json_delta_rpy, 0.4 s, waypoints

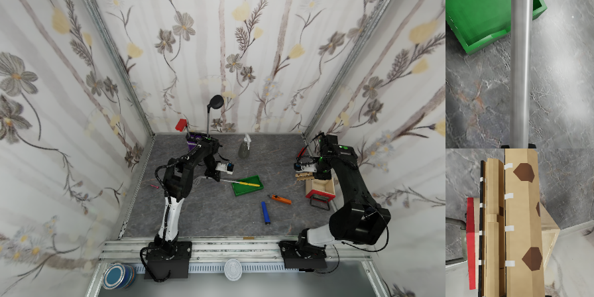R 294 -400 201, 19 -23 -95, 96 -14 22, 27. L 331 84 83, -32 -32 -89, -93 28 24, 11. Camera -112 73 897, 63 -2 -78, -1 -100 1

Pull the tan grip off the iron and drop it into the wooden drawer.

{"right": {"position": {"x": -0.7, "y": -70.0, "z": 10.0}, "rotation": {"roll": -13.9, "pitch": -5.1, "yaw": -9.5}, "grip": 0.00}, "left": {"position": {"x": 54.9, "y": -15.5, "z": -10.0}, "rotation": {"roll": 0.2, "pitch": -8.8, "yaw": -6.7}, "grip": 0.00}}
